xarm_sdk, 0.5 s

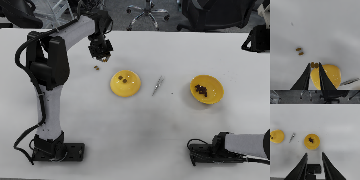R 277 -354 322, 47 1 -88, 0 -100 -1, 34. L 432 162 61, 8 -3 -100, 40 -92 5, 19. Camera -81 2 715, 46 1 -89, 1 -100 -1
right.set_servo_cartesian([276.9, -353.7, 321.7, -179.3, -28.1, -0.5])
right.set_gripper_position(319)
left.set_servo_cartesian([432.1, 162.2, 60.9, 176.9, -3.4, 23.7])
left.set_gripper_position(176)

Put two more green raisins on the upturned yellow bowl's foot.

right.set_servo_cartesian([276.9, -353.6, 321.8, -179.3, -28.1, -0.5])
right.set_gripper_position(329)
left.set_servo_cartesian([438.0, 160.2, 80.8, 175.2, -5.7, 24.0])
left.set_gripper_position(165)
